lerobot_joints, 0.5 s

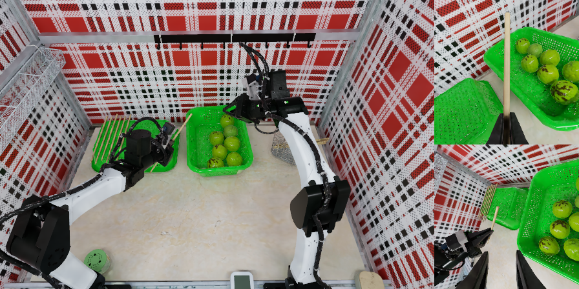R joints 11 111 121 -49 -40 25, 477 -109 346, 47 74 -49, 30 -65 -70, 30. L joints -24 93 63 6 1 18, 455 102 218, 82 -39 -42, -52 -81 -27, 6. Camera -125 -70 903, 64 0 -77, -1 -100 -1
{"right_j1.pos": 10.5, "right_j2.pos": 111.4, "right_j3.pos": 120.7, "right_j4.pos": -49.0, "right_j5.pos": -39.6, "right_j6.pos": 24.7, "right_grip.pos": 32, "left_j1.pos": -23.7, "left_j2.pos": 93.1, "left_j3.pos": 63.0, "left_j4.pos": 6.0, "left_j5.pos": 1.4, "left_j6.pos": 17.6, "left_grip.pos": 6}

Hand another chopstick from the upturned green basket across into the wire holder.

{"right_j1.pos": 15.6, "right_j2.pos": 114.8, "right_j3.pos": 125.7, "right_j4.pos": -50.5, "right_j5.pos": -42.6, "right_j6.pos": 35.1, "right_grip.pos": 32, "left_j1.pos": -29.4, "left_j2.pos": 87.9, "left_j3.pos": 58.5, "left_j4.pos": 15.8, "left_j5.pos": 1.8, "left_j6.pos": 24.3, "left_grip.pos": 0}
